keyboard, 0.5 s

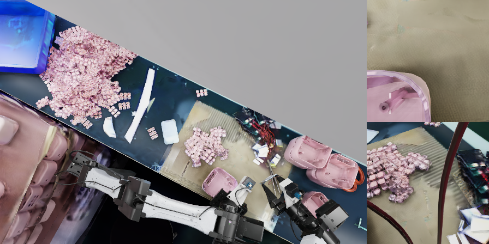R 292 874 -21, -49 45 75, 85 4 53, 53. L 163 915 -62, 26 90 37, 78 3 -63, 3. Camera 1014, 0 98 21, 100 0 0

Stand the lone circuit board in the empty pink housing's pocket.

R> r1 x3 L> d5 f16 s4 x3
